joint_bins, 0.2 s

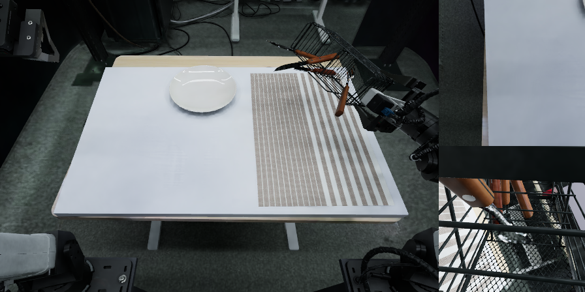R joints -18 89 20 62 -44 -66, 370 -306 144, 89 44 -9, 29 -41 86, 83. L joints 12 77 99 -84 6 11, 275 349 304, 47 -1 -88, -1 -100 0, 94. Camera -67 40 550, 57 0 -82, 0 -100 0

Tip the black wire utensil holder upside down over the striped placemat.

127 135 126 141 128 101 116 128 128 128 128 128 128 255
